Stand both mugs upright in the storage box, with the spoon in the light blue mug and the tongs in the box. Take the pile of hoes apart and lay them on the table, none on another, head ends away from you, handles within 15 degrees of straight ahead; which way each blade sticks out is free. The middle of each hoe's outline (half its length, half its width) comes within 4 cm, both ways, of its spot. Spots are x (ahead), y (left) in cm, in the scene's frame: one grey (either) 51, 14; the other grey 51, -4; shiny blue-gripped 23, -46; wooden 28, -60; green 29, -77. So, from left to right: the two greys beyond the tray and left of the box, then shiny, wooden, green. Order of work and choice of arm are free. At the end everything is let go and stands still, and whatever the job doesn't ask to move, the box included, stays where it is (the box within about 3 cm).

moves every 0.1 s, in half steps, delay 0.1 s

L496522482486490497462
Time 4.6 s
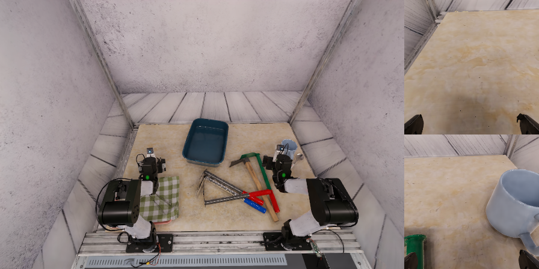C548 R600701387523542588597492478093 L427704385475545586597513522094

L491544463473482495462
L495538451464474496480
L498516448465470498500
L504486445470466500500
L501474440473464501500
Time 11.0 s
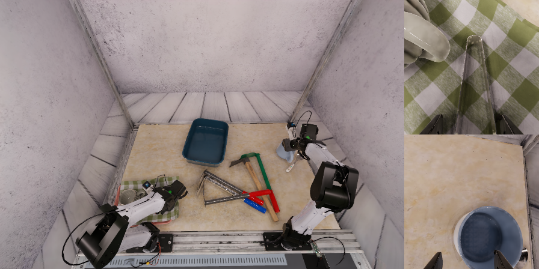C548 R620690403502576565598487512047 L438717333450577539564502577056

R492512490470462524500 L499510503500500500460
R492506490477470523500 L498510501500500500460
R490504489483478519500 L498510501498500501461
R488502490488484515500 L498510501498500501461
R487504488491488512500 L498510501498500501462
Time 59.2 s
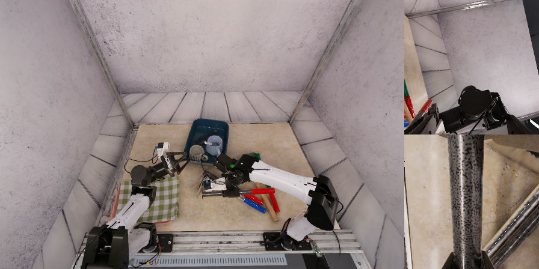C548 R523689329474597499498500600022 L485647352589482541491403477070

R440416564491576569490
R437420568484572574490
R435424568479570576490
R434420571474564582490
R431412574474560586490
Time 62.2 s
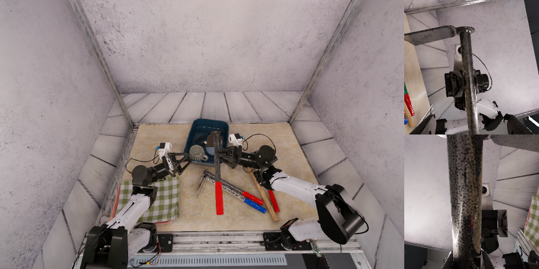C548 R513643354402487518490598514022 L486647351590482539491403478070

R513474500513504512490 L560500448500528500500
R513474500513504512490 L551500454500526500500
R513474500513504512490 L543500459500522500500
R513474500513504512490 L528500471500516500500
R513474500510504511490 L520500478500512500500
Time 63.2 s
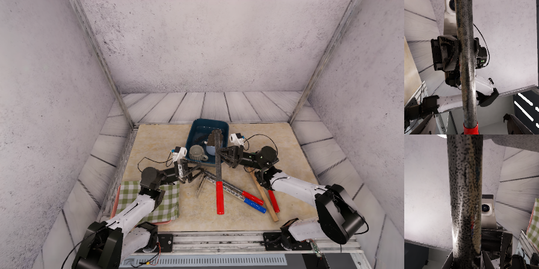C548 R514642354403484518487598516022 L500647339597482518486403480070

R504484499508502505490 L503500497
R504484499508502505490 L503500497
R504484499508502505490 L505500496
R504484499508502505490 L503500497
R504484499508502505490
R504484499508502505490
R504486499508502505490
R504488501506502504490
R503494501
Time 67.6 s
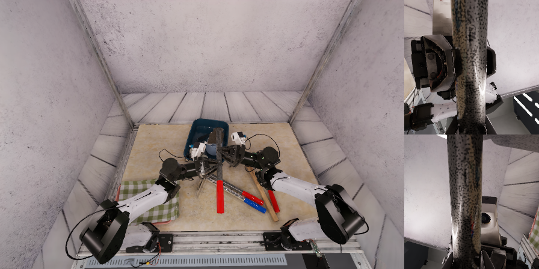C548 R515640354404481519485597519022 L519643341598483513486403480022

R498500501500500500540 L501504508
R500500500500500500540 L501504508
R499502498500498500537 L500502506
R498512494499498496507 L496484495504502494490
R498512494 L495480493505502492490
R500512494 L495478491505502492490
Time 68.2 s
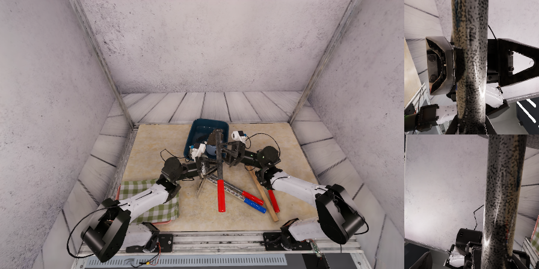C548 R515638355404480521484597519066 L520647343598487516490402483022

R499512492 L495478491505502492490
R499512492 L495478491505504492490
R499512492 L495478491505504492490
R499512492 L495478491505504492490
R499512492 L494476489505504492490
R499510492 L494476489505504492490
R510512486501494497500 L494476489505504492490
R518514481503490497500 L494476489505504492490
R542530493500498494500 L495500515510494505490
R560548506498506488500 L495526540513484519490
R570570540495522481484 L486544584519470536490
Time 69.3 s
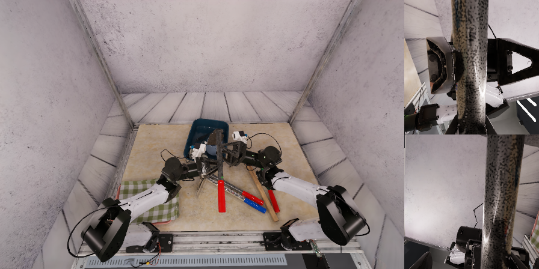C548 R518639355404481520485597519066 L520647343598488516491402482022

R567582567495534474484 L475554624525460546490
R559600591493542462491 L457560644529456556490
R550626609484548450500 L447552636535462562490
R555642616480550439500 L435542613537472567490
R561652616479550431500 L426538599536480570490
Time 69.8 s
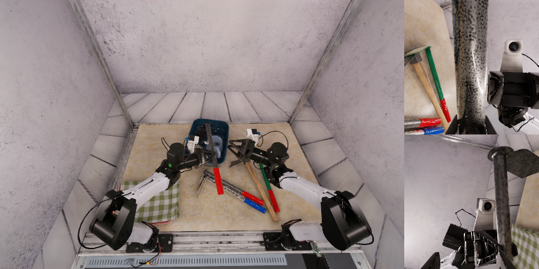C548 R529645366408490539499597523051 L514661365591514538524405478022

R575672600474546422500 L415542582531490574490
R583686582470540417500 L409546571526498576490
R595688557465532410500 L403544555519506576490
R603688537462526407500 L398540541514512574490
R612682508459514404500 L396532531510516569490
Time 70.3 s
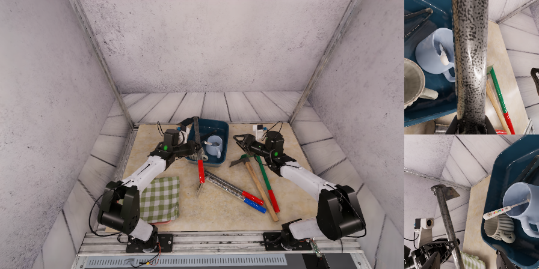C548 R540660386427524564542590513051 L496672384571548552567430474022

R619678487454508404500 L395528528504518564490
R625670459448496404500 L395526528498518558490
R627662439442490404500 L395524528494516553490
R629646415436480406500 L396526531489514546490
R626632397431472410500 L395526534488512543490
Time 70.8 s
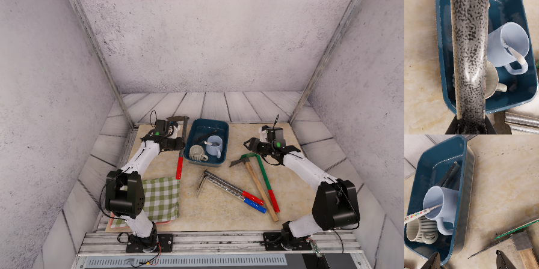C548 R560679390458565563583556497051 L473680393547574549588462473022

R621612383428468420500 L394532543484506538490
R616594379427466429500 L394534547484502533490
R599574385430468442500 L391544550483496530490
R581560396437472455500 L388550554482492526490
R559552410446478469500 L384560551479490525490
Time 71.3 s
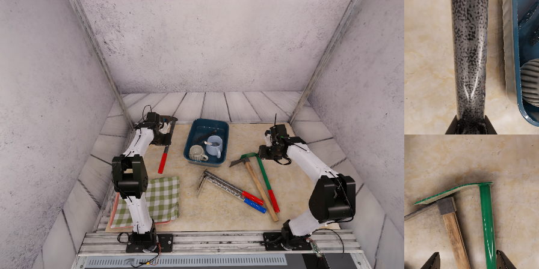C548 R581689379491592537600509501051 L448691405523589539597484480022

R542546423455484480500 L381564548481488524490
R526544437462490488500 L387568539482488521490
R518542449468494495500 L390568532483490519490
R511542455471496498500 L410562527488492513490
R510542458471498498500 L427556520491494510490
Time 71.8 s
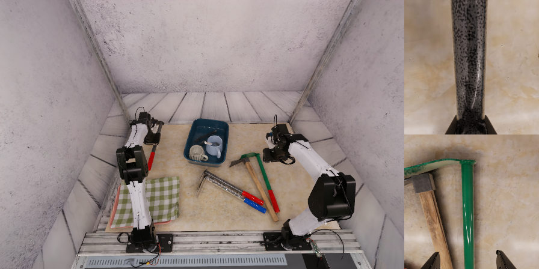C548 R586689374499596528600499507051 L425708417505596529600497492022

R510542458472498500500 L455548510494498506490
R508542459474498499500 L476540504
R508540459475498501500 L494534500
R508540459475500501500 L501534497499504498490
R508540459475500501500 L505532492
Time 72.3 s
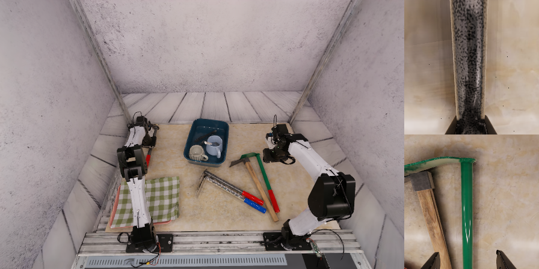C548 R586690374500596527600498508051 L416718418500597525600501495022

R506540459475500501500 L505530492
R506540459475500501500 L506528494
R508540459475500501500 L505528492496504495490
R508540459475500501500 L505520492496504495490
R506540459475500501500 L505512492496504495490
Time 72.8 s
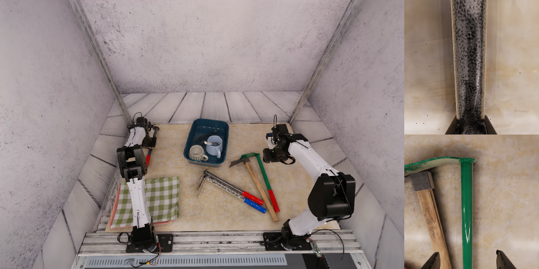C548 R586690374500596527600498508051 L416719418499597526600502495022

R506540459475500501500 L505514492496504495490
R508540459475500501500 L506514494496504495490
R508540459475500501500 L505514492496504495490
R506540459475500501500 L505514492496504495490
R506540459475500501500 L505512492496504495490
R508540459475500501500 L505514492496504495490
R508540459475500501500 L505514492496504495490
R506540459475500501500 L505514492496504495490
R506540459475500501500 L505514492496504495490
R508540459475500501500 L505514492496504495490
R506540459475500501500 L505514492496504495490
R506540459475500501500 L504514492495502498490
R508540459475500501500 L504512492495502498490
R500500500500500500500 L500500500500500500490
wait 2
R505512483492500501500
R504522475487500500500
R504522475485500501500
R504522475485500501500
R498544467479500501500
R491584452467500502500
R486604443460500502500
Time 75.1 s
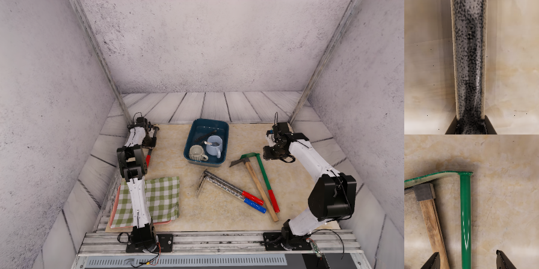C548 R586687377500595532600497508051 L416719418499597526600502495022

R486598445462500501500
R490572455470500500500
R496544465479500501500
R497536469482500502500
R498538467482500502500
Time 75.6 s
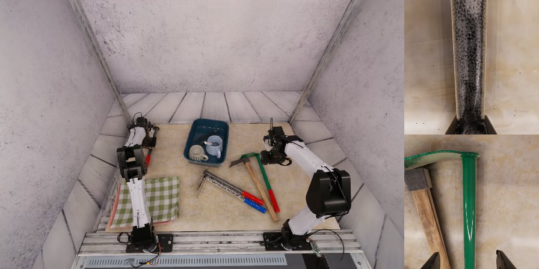C548 R585695374501597524600497508051 L416719418499597526600502495022

R498538467481500501500
R498538467481500501500
R498538465479500501500
R498538465479500501500
R498538465479500501500
R498538465479500501500
R498538465479500501500
R498536467481500501500
R499528473485500501500
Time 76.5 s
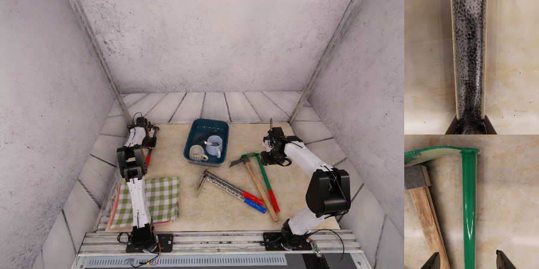C548 R585697373501598521600497508051 L416719418499597526600502495022

R498514484492500501500
R497504491
R497504492
R497504492
R497504492
R497504492
R497504492
R497504492
R498504494
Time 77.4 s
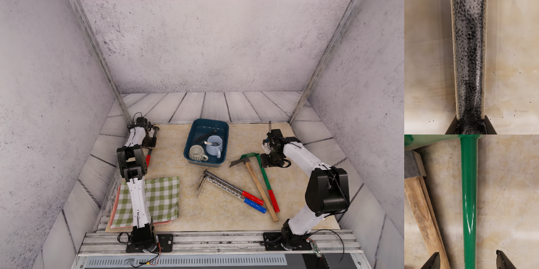C548 R585699371501599517600498508051 L416719418499597526600502495022

R499502496
hold
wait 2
R497520516505500502500 L500500500500500500529
R496538531510500503500 L500500500500500500529
R496562529509500501500 L500500500500500500524
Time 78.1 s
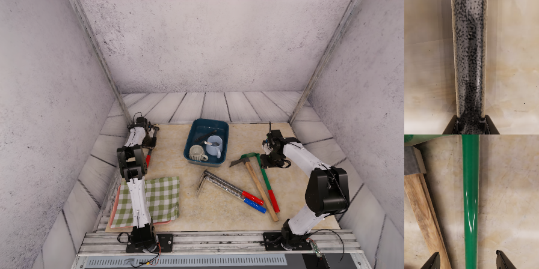C548 R585700370500599516600498508051 L416719418499597526600502495025

R499574526506500500500
R498566524506500500500
R499556526509500501500
R498542524509500501500 L503494486495498498500
R499536520506500500500 L504486475490498497500
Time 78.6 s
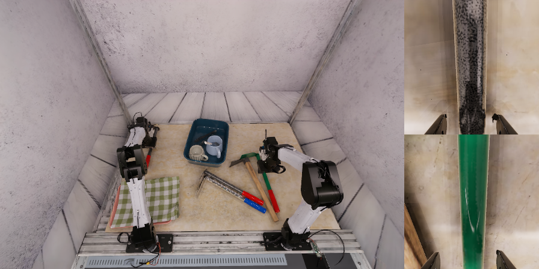C548 R585715370500599514600499509051 L416719418499596526600502494049

R500526517 L502460471490496497500
R500520513 L500432472493494498500
R500510513 L511406479496488501500
R500504513 L527390482499482504500
R500494513 L571388474498478507500
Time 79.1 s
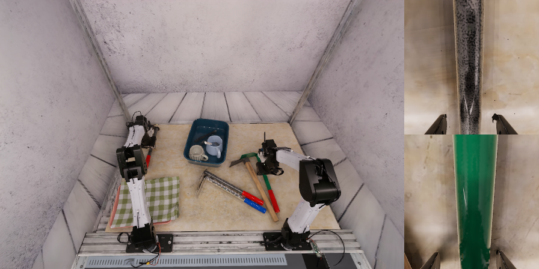C548 R585720371500599514600499508051 L416716415500598521600501495049

R500488511 L614388469497478510500
R501488508503500501460 L646390462498478511500
R502488510504500501460 L652394455501478515500
R502488510504500501468 L636400442502474516500
R502488512504500501480 L621400435504470518500
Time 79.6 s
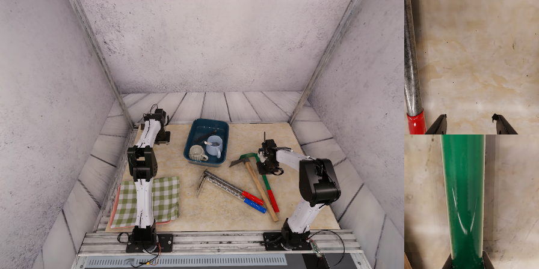C548 R585720371500599514600499509022 L439702412494598518600506502049

R502488510504500501480 L609398431508468516500
R502488512504500501480 L605396426514466516500
R500488513 L601402421517464513500
R500488513 L598410419521462510500
R503478501499500498490 L595428421521456505500
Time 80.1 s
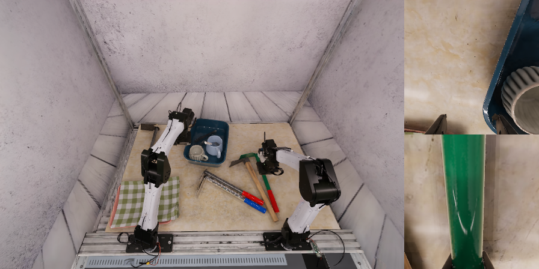C548 R585720371500599514600499509022 L470689399483597520598514513049

R503470490493500498490 L591444422522450503500
R503444490493500498490 L591462422525444497500
R503422490 L592474424526438495500
R503396503 L590492420526434490500
R502376510506500500490 L588508421525430487500
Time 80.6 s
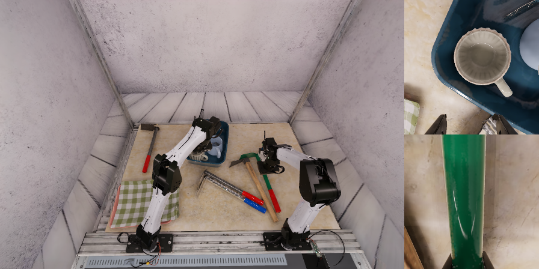C548 R585717370500600510600499509022 L492686386479595524593512534049

R500374517513500500490 L581532419521430488500
R501380519517500500490 L579538424522430485500
R501416508511500500490 L568546429521434488500
R503444501506500500490 L556554433518438491500
R504470499 L543554442515446495500
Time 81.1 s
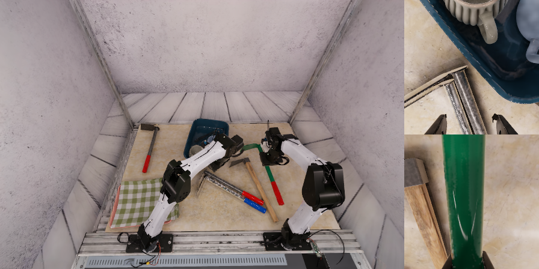C548 R584700373500599514600499509022 L514694367478594526575499566049

R503480501506500500490 L534552447512452498500
R502478506509500501490 L520542456511462502500
R502478506509500501490 L513534461510470503500
R502478506509500501490 L502522470508478505500
R502476506509500501490 L494516479506484506500
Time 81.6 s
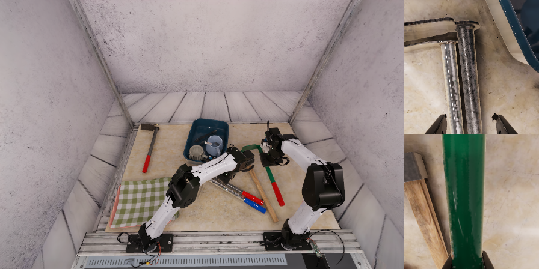C548 R584700372500599512600499509022 L523703358477594525559493580049

R502476506509500501490 L490508489505490509500
R501476508509500501490 L485506493503494509500
R503476508509500501490 L483502495503496509500
R501474508511500500490 L483502495502498510500
R501474508511500500490 L483502494502498512500
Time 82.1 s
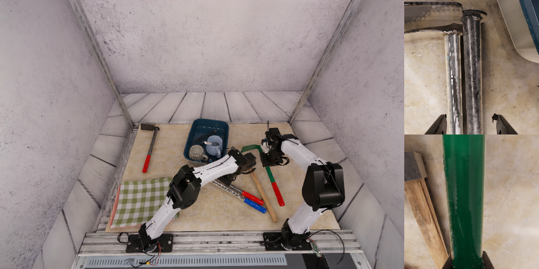C548 R584701372500599512600499509022 L524704356477594525554491584049

R502476506509500501490 L483502494502498512500
R502474506509500501490 L483502494502498512500
R502474506509500501490 L483500494502498512500
R501474508511500500490 L483500494502498510500
R501474508511500500490 L485500493502500510500
R501474508511500500490 L485500493499500509500
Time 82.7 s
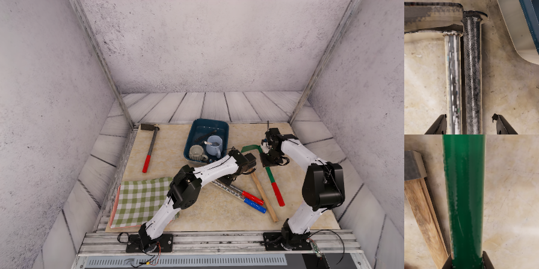C548 R584701372500599512600499509022 L524705356476594526554490584049

R501474508509500501490 L485500493499500509500
R503474508509500501490 L485500493499500509500
R516476513511494500490 L492508501501500508491
R528478524511490500490 L498516507502502506491
R572486533511492500490 L502528512502502506494
R611496542510496498490 L506532517
R644504545510498498490 L504534516
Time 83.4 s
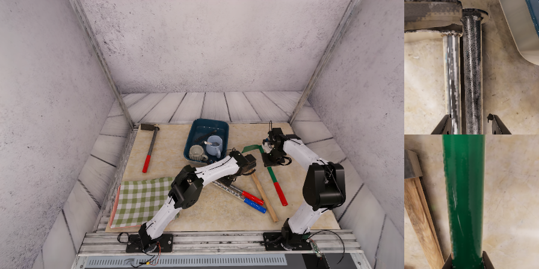C548 R589701373499599512599500510022 L524708356474593526554491584041

R654508544509496497490 L501534515
R657506532512494498490 L496534512
R659504523514494497490 L491536512
R659506510514496497490 L490538512
R658508502513498495490 L490538512
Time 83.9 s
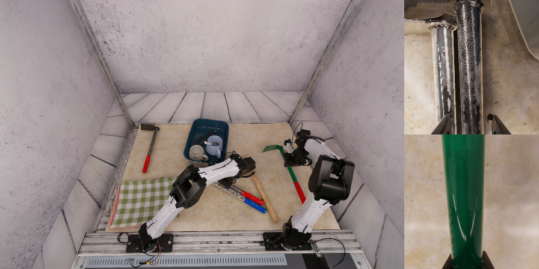C548 R621708375499599512600500503022 L525714358475593527554490583041

R637512501512498493490 L483546506
R617514500512498493490 L478544499494500506500
R582518504512498493490 L487530500495500504500
R557520511512496493490 L489522500
R530522512511496496490 L490516497
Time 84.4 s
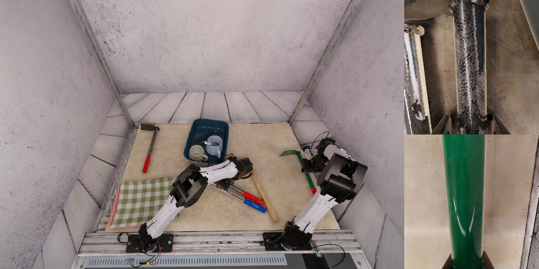C548 R644715371501599514600500498022 L523720359473592528554490584040

R515530505506496498490 L490514497
R508528499 L490516497496500501495
R508518499 L490516497496500501495
R509508501 L493518498496500501491
R509508501 L493518498496500501494
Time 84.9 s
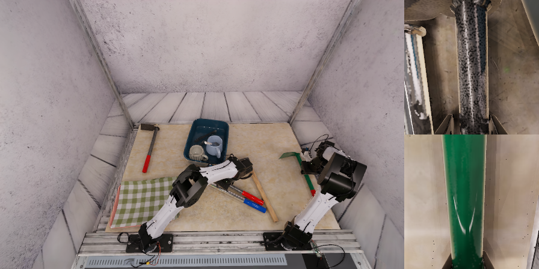C548 R645720371500599515600500499022 L522720359473592528554491584035

R509500501 L494518500496500501491
R509492501 L494518500496500501494
R509492501 L490518497
R509492501 L485518493493500505500
R509492501 L490506495495500504500
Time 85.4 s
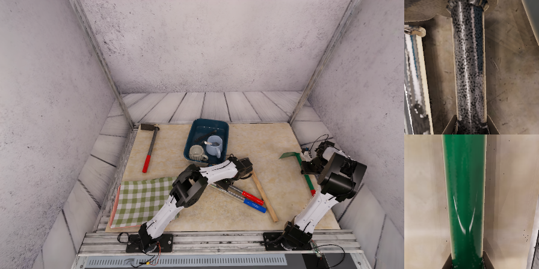C548 R645720371500599515600500499022 L522720359473592528554491583025

R509492501 L493492498496500501500
R507492502 L493492498496500501475
R507492502 L493494498496500501475
R507492502 L495494498496502501479
R505492502 L495494498496502501479
R505492502 L495494498496502501479
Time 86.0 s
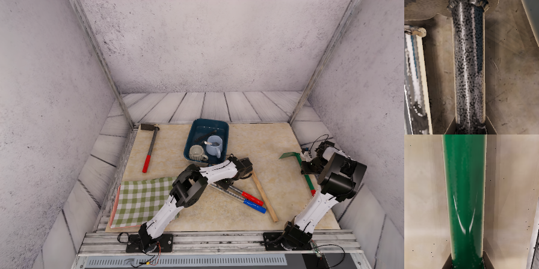C548 R645720371500599515600500500022 L522720359473592528554491584022

R505492502 L483482489494500506490
R505492502 L474470480491500510490
R505492502 L470440475490500512490
R505492502 L469412473490502512490
R505494502 L480380480494502506490
R505494502 L492360490500502500490
R504494505 L503360497505502492490
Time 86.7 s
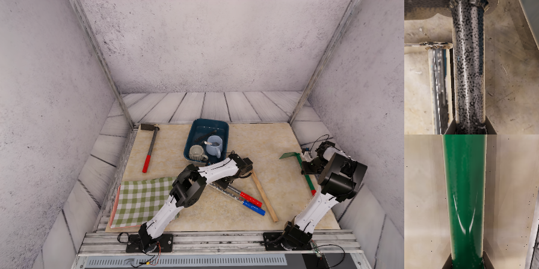C548 R645720371500599515600500500022 L519713356467592523554498584022

R502494506 L507368502506500487490
R502494506 L499404496505500492490
R502494506 L493430492502500495490
R502494506 L490454489
R502494506 L492460490
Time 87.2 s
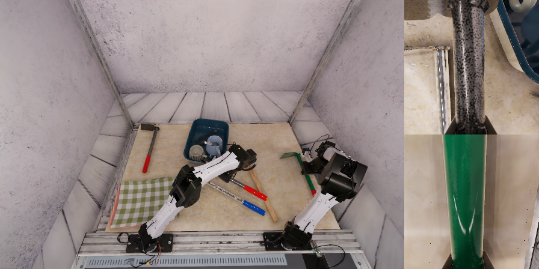C548 R645720371500599515600500500022 L521699358470592525554495584022

R502494506 L498460494504502494490
R502494506 L501460496504502492490
R502494506 L501460497504502492490
R502494506 L501460497504502492490
R502494506 L501460497504500492490
R501494504 L501460497504500492490
R502494506 L501460497504500492490
R501494504 L501460497505500492490
R501496504 L501476497505500492490
R501496504 L501494497505500492490
R501496502 L501492497505500492490
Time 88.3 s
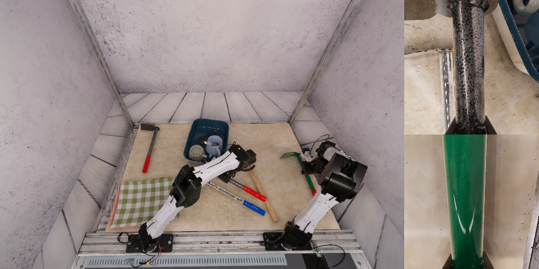C548 R645720371500599515600500500022 L520700357468592524554497584022

R501496504 L506482500505500490490
R501496502 L512468504508500486490
R501496502 L510464505508500486490
R501496502 L510464503507500489490
R501496502 L506464500507500489490
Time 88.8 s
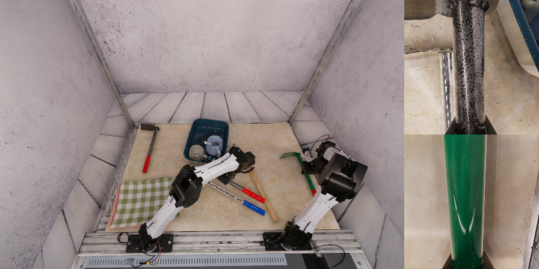C548 R646720371500599516600499500022 L519703357468592523554497584022

R501496502 L506464500505500490490
L506464500505500490490
L506464500505500490490
L506464500505500490490
L506464500505500490490
L504466501505500490490
L504472501504500492490
L504486499
L504500499
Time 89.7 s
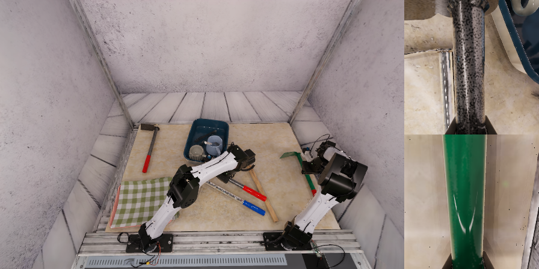C548 R646719371501599516600499500022 L520698357471592526554493584022

L504502499
L504502499
L504502499
L504502499
L504502499
L504504499
L501504497
L501506497
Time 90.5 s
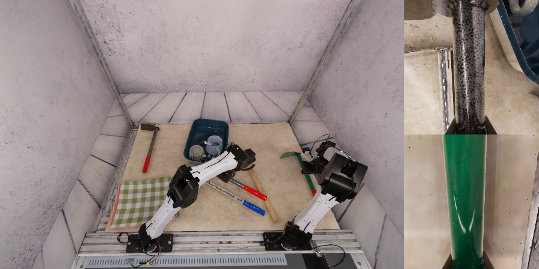C548 R646719371501599516600499500022 L520698357472592526554492584022

L499506498
R500500500498500501530 L492496507496508501490
R501500502498500501530 L485488516492514501490
R501500502500500500524 L463462545492518496490
R498510494 L444434574494516489490
R494518489495500504500 L422410595499514485490
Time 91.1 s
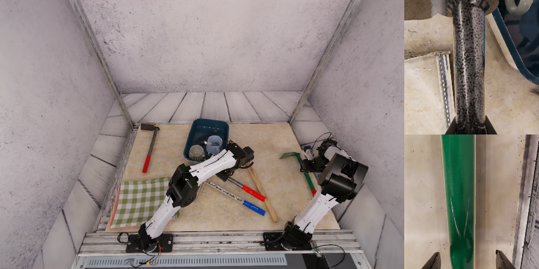C548 R647717373502598519600497500050 L518696360474594524559495581022

R493522488493500505500 L410394599503514484490
R486514480490498508500 L404394586505518485490
R482506473486498509500 L403400574506522487490
R484482474488500509500 L402408563507524491490
R490458478490502508500 L402408563512526491490
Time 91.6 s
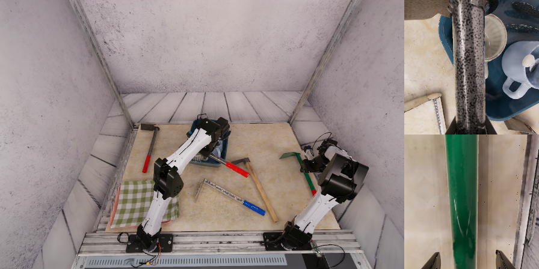C548 R646716372501599517600499500050 L499677380485595529560486578022

R487444488495504504500 L408418563514528493490
R480442492497506503500 L413428566515532495490
R439462501493502505500 L427450569515536499490
R404480512491498505500 L438468574515538501490
R364498518489492506500 L451500582513544506490
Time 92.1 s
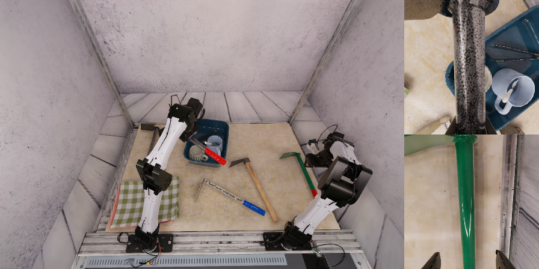C548 R646702372503598520600497498050 L479662391492593536568478570022

R349506517487492505500 L462522595514546508490
R349512500486494503500 L475548611514552508490
R354516491486496503500 L482576626512554510490
R360518477485498501500 L491618633507558512490
R364516473487498500500 L495648634504560516490
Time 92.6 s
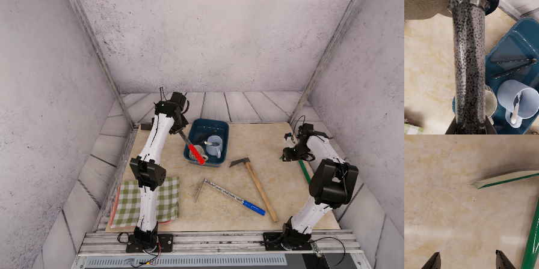C548 R613696379499598520599499511050 L467663406498590543585479548022

R369516462487496498500 L495662627504562516490
R374518457489496498500 L493664622505562513490
R381520448489496498500 L487660609508558510490
R386520444489494498500 L481658599508554510490
R407522444488494496500 L479648578507542508490
